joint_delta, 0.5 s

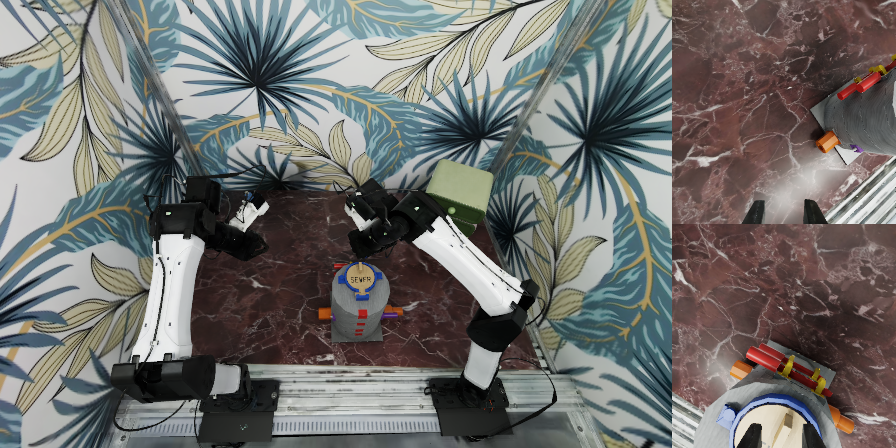R joints 48 107 126 -84 4 21, 288 -8 294, 31 27 -91, 45 -88 -11, 21. L joints 3 81 99 -86 28 26, 281 240 308, 32 -46 -83, -54 -81 24, 20. Camera -99 68 890, 61 -2 -79, -1 -100 2

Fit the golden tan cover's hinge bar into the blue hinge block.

R610504465438660852501 L748364153587813916501
